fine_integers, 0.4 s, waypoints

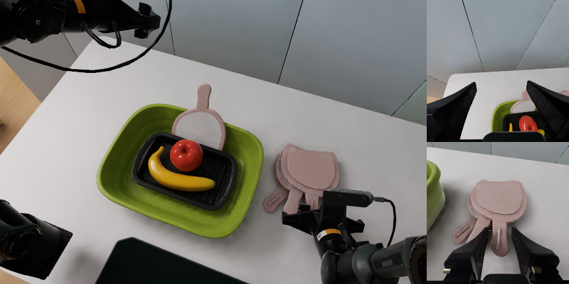R 285 -207 36, 68 17 -72, 25 -97 0, 46. L 416 253 326, 77 -10 -63, -7 -99 7, 94. Camera 24 -58 700, 44 17 -88, 35 -94 0
28525,-20729,3621,-28050,-3534,-11404,4620,41575,25307,32566,27519,-519,13028,9384

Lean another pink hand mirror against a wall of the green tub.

28808,-20597,3454,-27943,-3534,-11431,4167,41574,25309,32559,27521,-519,13026,9370
